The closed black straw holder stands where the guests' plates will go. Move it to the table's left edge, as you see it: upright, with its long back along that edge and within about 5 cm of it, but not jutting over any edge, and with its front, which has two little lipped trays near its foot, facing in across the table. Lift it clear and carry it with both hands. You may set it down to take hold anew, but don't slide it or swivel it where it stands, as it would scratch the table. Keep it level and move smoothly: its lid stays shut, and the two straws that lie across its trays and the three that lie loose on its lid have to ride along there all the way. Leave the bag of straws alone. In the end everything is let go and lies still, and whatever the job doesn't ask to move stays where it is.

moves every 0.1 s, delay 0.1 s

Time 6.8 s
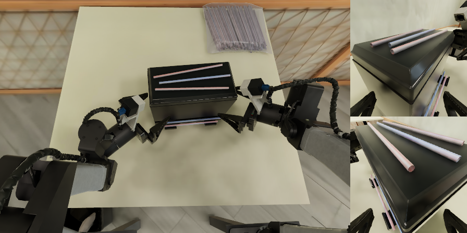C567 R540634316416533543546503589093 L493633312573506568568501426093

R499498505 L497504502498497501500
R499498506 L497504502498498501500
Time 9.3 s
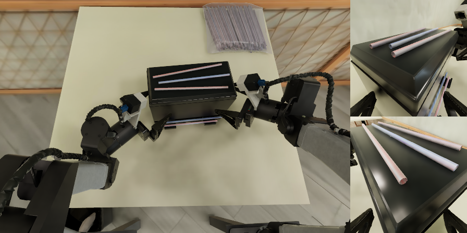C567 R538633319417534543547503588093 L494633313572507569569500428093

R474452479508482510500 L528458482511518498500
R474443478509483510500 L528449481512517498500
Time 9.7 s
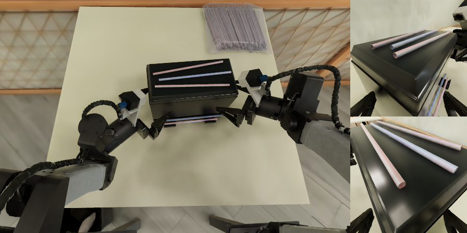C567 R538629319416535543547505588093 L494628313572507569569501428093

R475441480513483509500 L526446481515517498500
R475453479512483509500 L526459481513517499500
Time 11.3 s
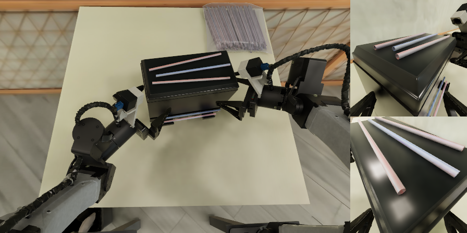C567 R536624321413536534538506592093 L492621311564506576576502436093

R454464480506467518500 L513481481507496496500
R453464480505469519500 L512482483506495496500
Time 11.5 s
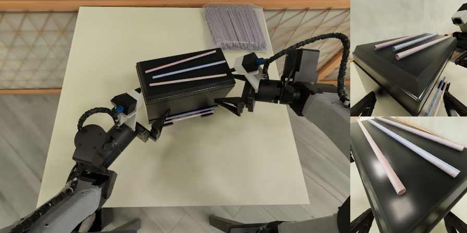C567 R533624324411536527531505595093 L491621310558506582582501442093

R452465480503470519500 L511482484506495496500
R452465479502472520500 L510481486506494496500
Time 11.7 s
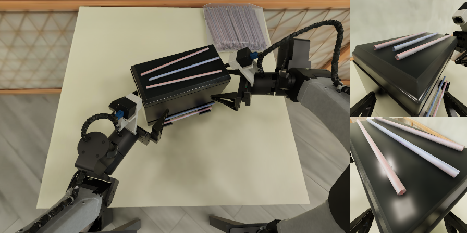C567 R530624326409537520523505597093 L489621309550506586587501450093

R451464480500474520500 L510480487506494496500
R450464480499476519500 L510479488507494496500
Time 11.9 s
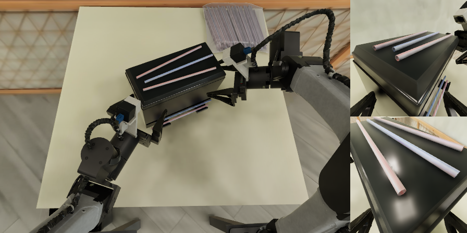C567 R527624329408537513516504599093 L488622308542507591591501458093

R450464480498477519500 L510478489508494495500
R448465481497478519500 L509477491508494495500
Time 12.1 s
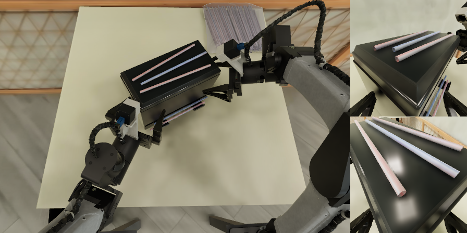C567 R524624331407537508510504599093 L486622307533508594594501466093

R448466480495479518500 L509475493508494495500
R447467479494480518500 L509474495508494494500
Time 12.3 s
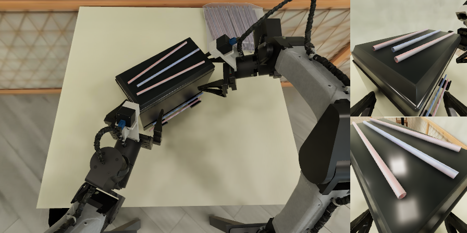C567 R519624333407537502504503600093 L484622306525508596597501475094

R446467478493481517500 L510475497508494494500
R444468477492482517500 L510475497509494493500
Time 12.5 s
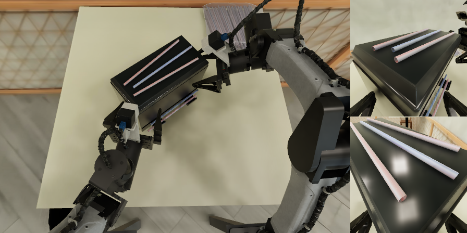C567 R515624336407538497498503600093 L483622306516509598599502483094

R443468477490483516500 L510474497510494492500
R442471478493483517500 L511479497510496492500
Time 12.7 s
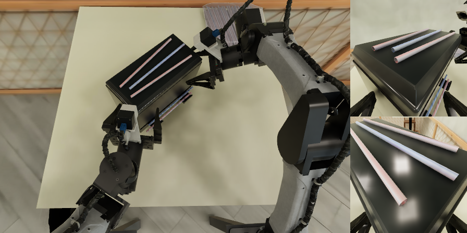C567 R510624338408538493494502600094 L481623305508509599600502492094

R442473478495484517500 L512483497510497492500
R453480473493486517500 L517484498510503493500
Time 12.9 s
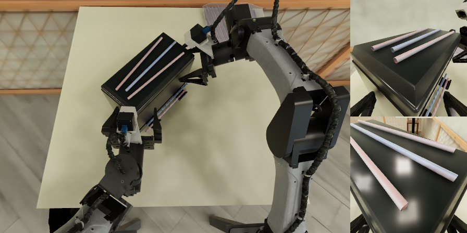C567 R505624340408537490490501599094 L479623305500509600600502500094

R462485470492487516500 L522485499511508493500
R470486470492489516500 L527485500512513492500
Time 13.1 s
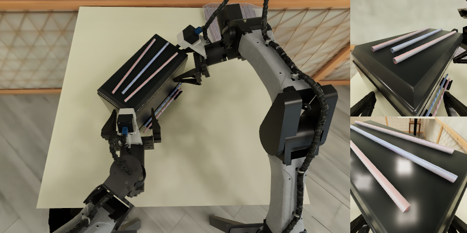C567 R501626340408537488488501599094 L477625305493509599600503507094

R474486470494489516500 L531486500513516492500
R474487470494490516500 L531487500512516492500
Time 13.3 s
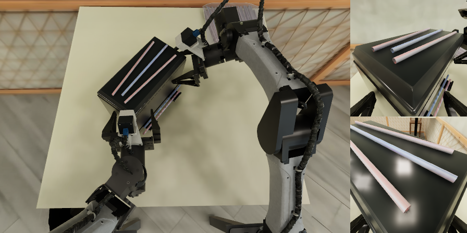C567 R501629340408537488487502599094 L477628305492509599600503508094

R474489469493490516500 L531487500512516492500
R475492469491490515500 L532489500510516493500
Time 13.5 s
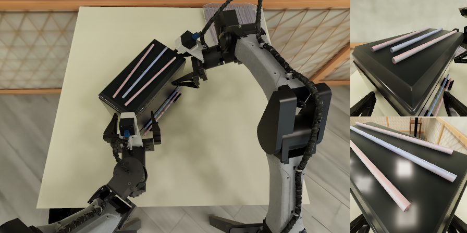C567 R501631340408537488487501599094 L477631305492509599600503508094

R476491468490490513500 L532488500509517493500
R477493467488491511500 L532488500508517494500
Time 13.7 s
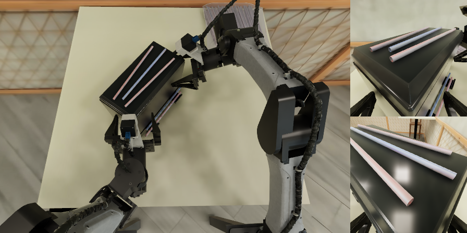C567 R500632340407535488487500599094 L477633305492508599600503508094

R477495466487491510500 L532492499506517495500
R478498465486491509500 L532496499504517496500
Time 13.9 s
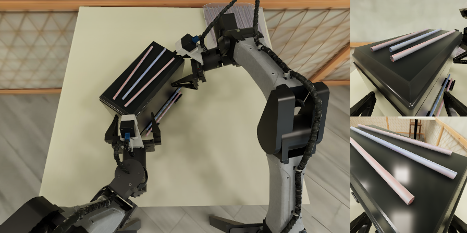C567 R500632341407535488487499599094 L477633305491507599600502508094

R479500465485491507500 L532499499502517497500
R479502464484492507500 L531502498500517498500
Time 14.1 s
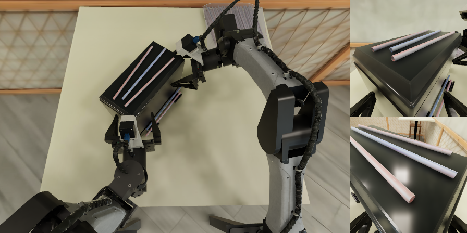C567 R500633341407534488487499599094 L477632305491506599600501509094

R479504464484492506500 L531505498499517499500
R480507463483492505500 L531508498498517499500
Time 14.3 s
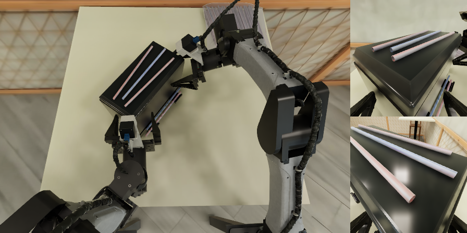C567 R500633341406533488487498599094 L477632305491506599600501509094

R480507463482492504500 L531509498498517500500
R480506463482492503500 L531509498498517500500
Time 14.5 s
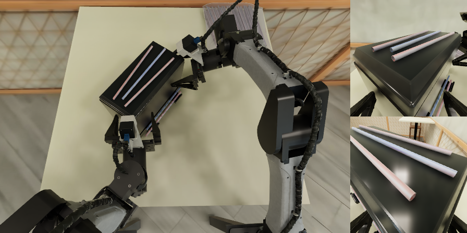C567 R500633341406532488487498599094 L477632305491505599600500509094

R480506463482492503500 L531509498497517500500
R480506463482492503500 L531509498497517500500
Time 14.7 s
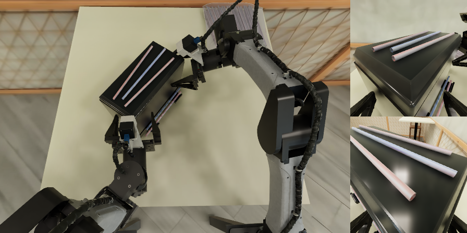C567 R500633341406532488487498599094 L477632305491505600600500509094

R480506463482492503500 L531509498497517500500
R480506463482492503500 L531509498497517500500
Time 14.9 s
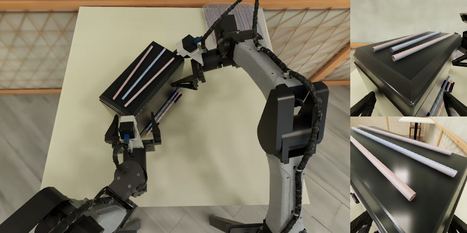C567 R500633341406532488487498599094 L477632305491505600600500509094

R480506463482492503500 L531509498497517500500
R480506463482492503500 L531509498497517500500
R480506463482492503500 L531509498497517500500
R483505469485493503500 L527507498498515500500
R486504474487494502500 L522506498498512500500
R490503482491496502500 L515504499499508500500
R494501490495498501500 L508502499500504500500
R500500494497499501500 L505501496500502499500
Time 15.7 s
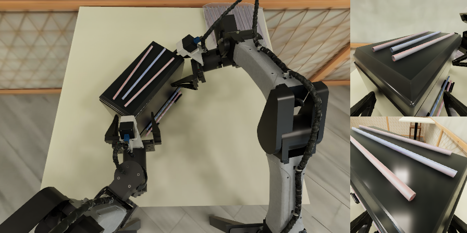C567 R500633341406532488487498599094 L477632305491505600600500509094

R505500499500499500500 L501500493500500499500
R514500499 L502500484
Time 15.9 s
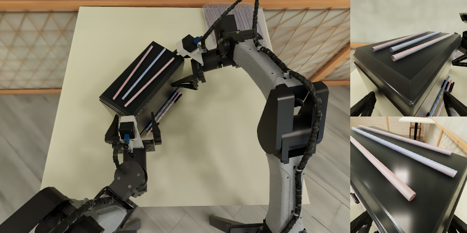C567 R500633341406532488487498599094 L477632305491505600600500509094

R523500500 L502500475
R522502500497500501500 L499510475495501504500
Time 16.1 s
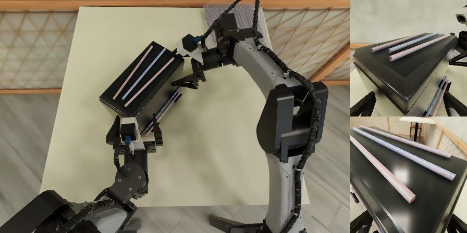C567 R500632341406533488485495599094 L479631303493504600600500507094

R520505499496502502500 L495520481490500509500
R515507497495503503500 L493525485486500512500
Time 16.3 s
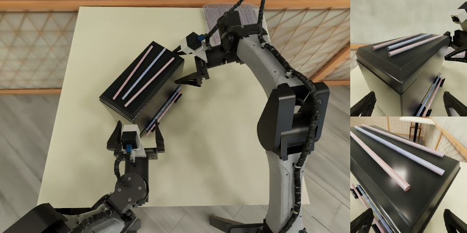C567 R504631343406533489486493599094 L480631299495504600600500505094

R510507495495503504500 L495528485483501514500
R510501496496503505500 L495527483482503515493
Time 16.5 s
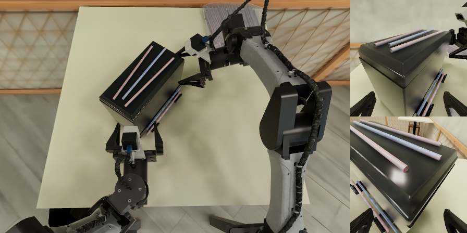C567 R506634343406533490487495599094 L479632298495508600600504505094

R510491498498504506500 L495529481480504515493
R512483500499505506500 L494530481479505516492
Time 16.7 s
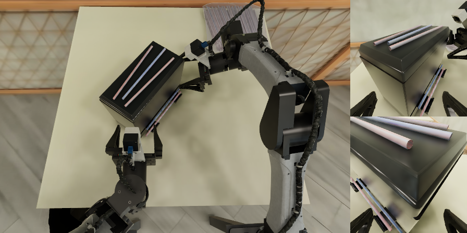C567 R506638342406533490488498599094 L479632296496512599600508503089

R514481500500505507500 L496530481479507516500
R514479501501506507495 L497528482478509515493
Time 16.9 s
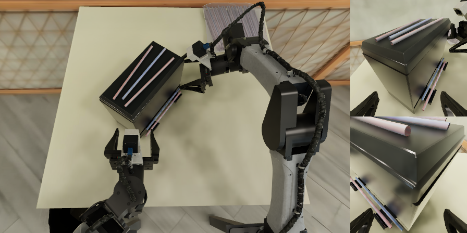C567 R508639343405532492491498600094 L478633293496518598599514501085

R513479500501506508495 L498526483477511514495
R513480500500506508495 L497524482476514514492
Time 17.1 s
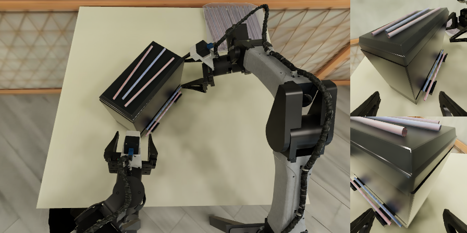C567 R509639343405530495494498600091 L478634291499525597598518496080

R513479503501506509500 L495525481474516514494
R514479503502506510495 L492524482472520514489
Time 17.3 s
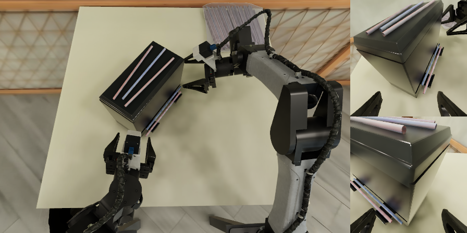C567 R511639343404528498497498600088 L477635289503533594597522489076

R515479502502507511500 L492521482471523513491
R514478501502506511500 L489515486473525510488
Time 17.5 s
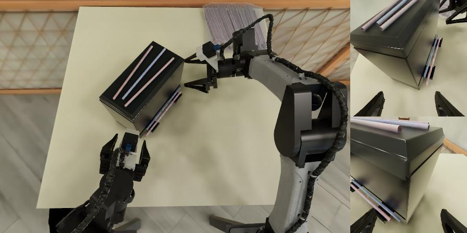C567 R512639344403525502501499600085 L474635288507542590595525481068

R512476501502506511500 L491510488475527508492
R509474501503504510495 L489509492477527505488
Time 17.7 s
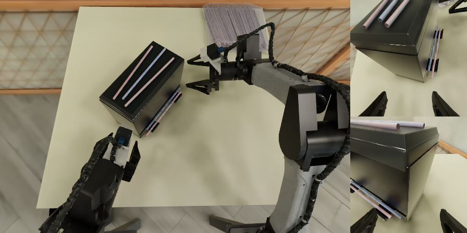C567 R514639344402521505505500600084 L470634288510552585592527472061

R508475498504504510495 L490507495479527504492
R507475498504503510495 L490507499481527502489
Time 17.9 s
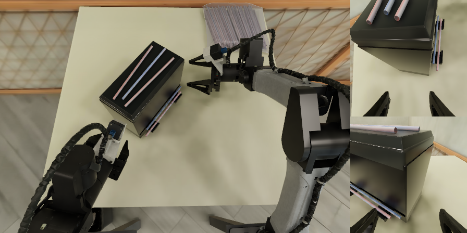C567 R515639344402517508508501600081 L465634288514561578589527463054

R506476496504503509500 L490505501482527500493
R504475496504502509500 L491503503484527498492
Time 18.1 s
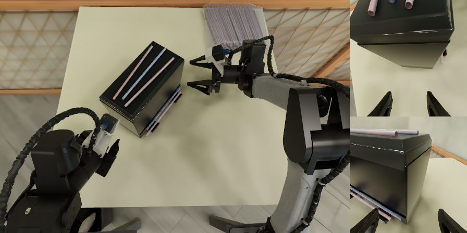C567 R515638343401513510510501599078 L460635290519569570585524453047

R503476495504502509500 L492502504485527497495
R500478494504501509500 L495501505486528496500
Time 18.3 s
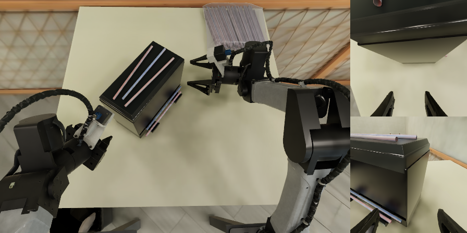C567 R515637343401509512512501599078 L456635292525576561580520443042

R498482493503501509500 L496501506487529495500
R495488492502500509500 L499502509487530493500
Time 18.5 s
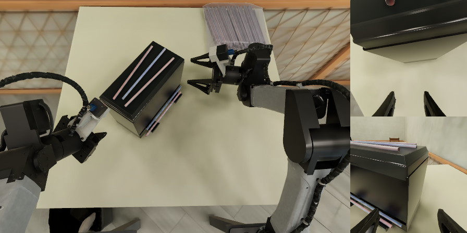C567 R515634343401505513513499599078 L453635295531579552572516433041

R493498491499500509500 L501503511488530492500
R489505490497500508500 L505503512489528491500
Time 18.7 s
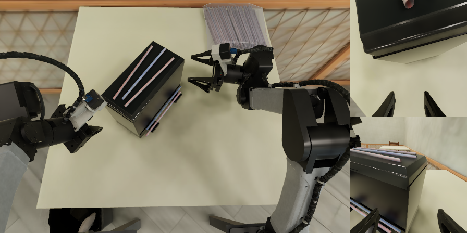C567 R515631343401500513513498599078 L450635299538582543563512423041

R488507490496499507500 L508502512491525491500
R490505492497500506500 L510502508493519491500
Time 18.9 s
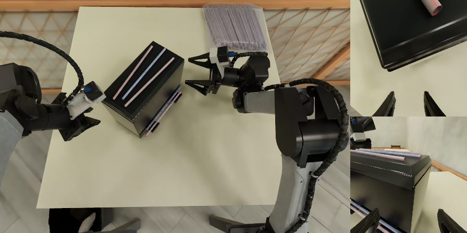C567 R513633341401497511511499599078 L449635304543583535552509415041

R494505496497501504500 L512502504494514491500
R497504499497502503500 L512503499494509492500
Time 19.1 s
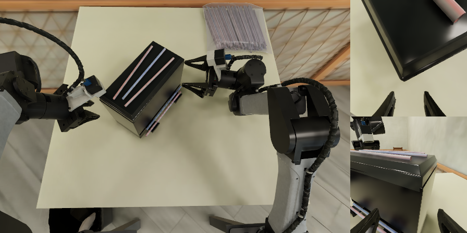C567 R510634339401495509509501600078 L449635308547583530544507411041

R499504501497503502500 L511502498495506492500
R500505502498503501500 L510502496495503493500
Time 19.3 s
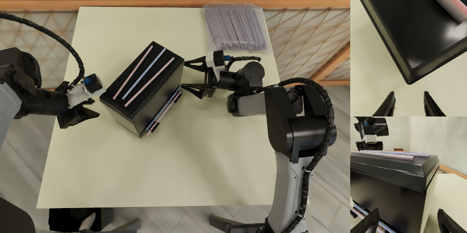C567 R510633339401494509509501600078 L449635309548583528541506409041

R501506503497503501500 L510502494495502493500
R501506503497503501500 L510502493495501493500
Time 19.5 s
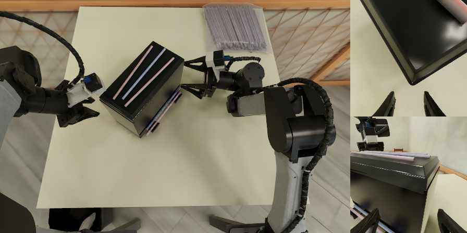C567 R510633339401493509509501600078 L449635310549583527540507408041

R501506503497503501500 L510503493495501493500
R501505503498503501500 L510502494495501493500
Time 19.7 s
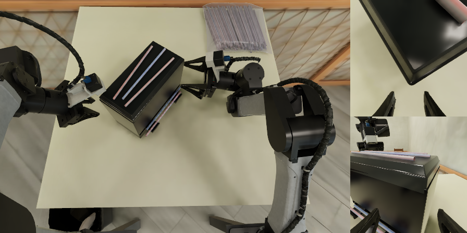C567 R510634338401493509509501600078 L449635309549583527539506408041

R501505503498503501500 L510502494495501493500
R501504502498503501500 L509502495495501494500
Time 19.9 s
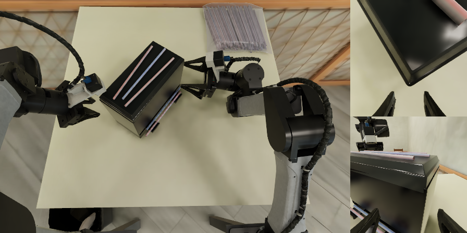C567 R510634339401493509509501600078 L449635309550582526539505408041

R501503501 L506501496497500496500
R500502500 L504500498
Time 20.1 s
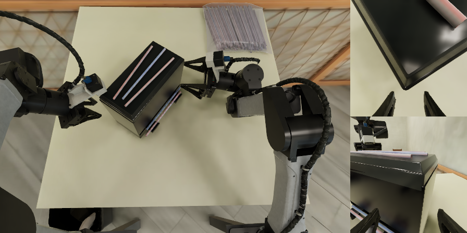C567 R510634339401493511511502599078 L450636308553582524539501408041

R500502499 L502499499
R500502499
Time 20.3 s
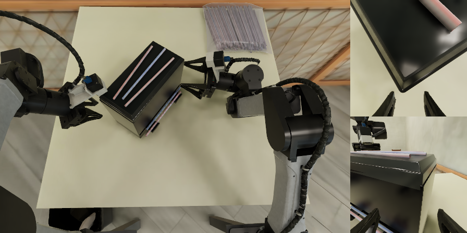C567 R510634339401492512512502599078 L451635308554581523539500408041

hold
hold
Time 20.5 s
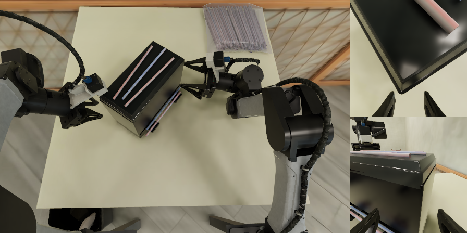C567 R510635339401492512512503599078 L451635308554581523539500408041

hold
R494503504499500499500 L504500500
R488505509 L508501501500498501500
R482502508 L513501504500497502500
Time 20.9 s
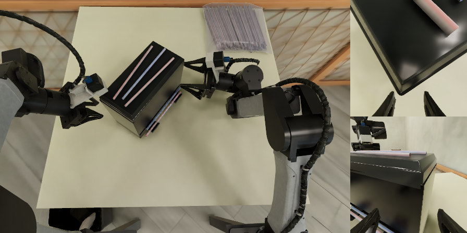C567 R509635339401493512512504599078 L452635308554581522539500408041

R480497507 L515502506501497502500
R484495501 L512499509502498502500
